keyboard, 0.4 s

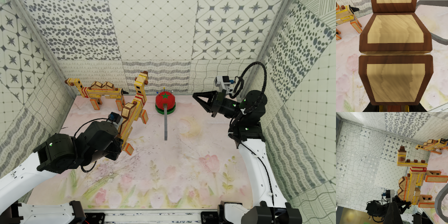R 97 436 428, -91 -8 40, 4 96 28, 0. L -191 570 326, 19 73 65, 93 7 -35, 31. Camera 869, 0 77 63, 100 0 0

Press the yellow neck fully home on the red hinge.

R> f37 s10 k8 q1 L> a13 f57 w1 k7 q2 j2 x31
